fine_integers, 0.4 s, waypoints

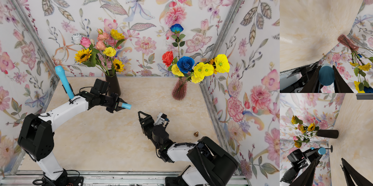R 302 -86 150, 87 49 -11, -4 -15 -99, 65. L 365 10 168, 23 -73 -64, 74 -30 60, 28. Camera -136 -82 870, 65 1 -76, 0 -100 0
30204,-8595,14996,-15624,7994,-8722,6534,36530,1000,16768,20150,10630,-1851,2822

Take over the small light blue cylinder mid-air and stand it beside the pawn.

30981,-7295,16366,-14409,8214,-8228,6466,35759,-1216,16223,19286,11109,-3003,0
